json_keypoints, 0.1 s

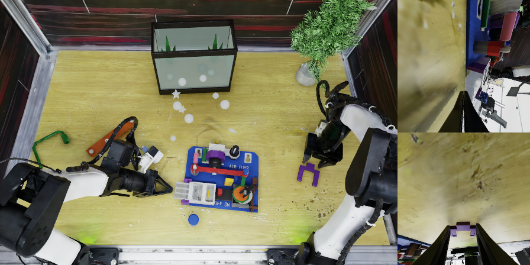R 287 -373 21, -25 9 -96, -34 -94 0, 45. L 198 77 23, -9 -84 -53, -6 -53 85, 0. Camera 4 -5 857, 42 -1 -91, 0 -100 1
{"right": {"points": [316.9, -383.1, 136.6, 297.8, -342.2, 20.7, 275.8, -403.4, 21.0]}, "left": {"points": [208.8, 178.0, 87.0, 197.0, 71.7, 31.8, 198.2, 82.2, 14.9]}}

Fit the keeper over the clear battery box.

{"right": {"points": [314.9, -381.8, 128.9, 296.2, -340.7, 13.0, 273.9, -402.5, 13.3]}, "left": {"points": [208.5, 177.9, 87.1, 196.8, 71.7, 31.7, 198.0, 82.3, 14.8]}}
